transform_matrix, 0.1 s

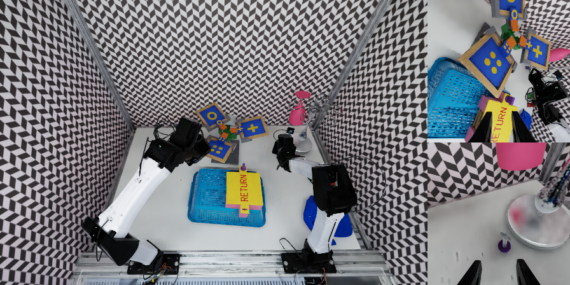R 525 -307 97, 80 -31 -51, -36 -93 0, 39. L 330 95 321, 58 -37 -73, 29 -74 61, 24. Camera -107 58 905, 63 1 -78, -1 -100 -1
right matrix: 0.478 -0.357 0.803 0.525 -0.181 -0.934 -0.308 -0.307 0.860 0.002 -0.511 0.097; gripper: 0.039
left matrix: 0.762 0.289 0.579 0.330 0.562 -0.740 -0.369 0.095 0.322 0.607 -0.727 0.321; gripper: 0.024

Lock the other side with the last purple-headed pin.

right matrix: 0.484 -0.324 0.813 0.537 -0.163 -0.946 -0.280 -0.317 0.860 0.003 -0.511 0.092; gripper: 0.040
left matrix: 0.762 0.288 0.580 0.330 0.561 -0.741 -0.370 0.095 0.323 0.607 -0.726 0.321
